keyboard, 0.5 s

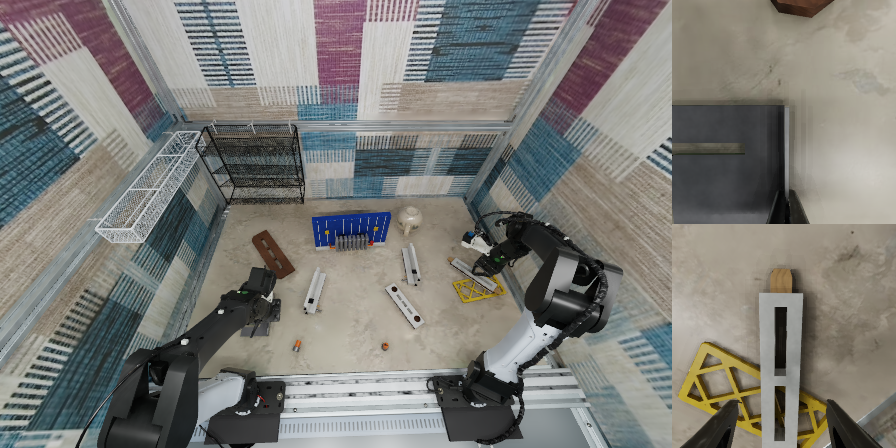R 490 735 402, -14 98 13, 75 1 66, 61. L -227 780 265, -2 97 25, 100 1 2, 3. Camera 799, -1 77 63, 100 1 0

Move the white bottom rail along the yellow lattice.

R> f2 x1 L> r3 x3
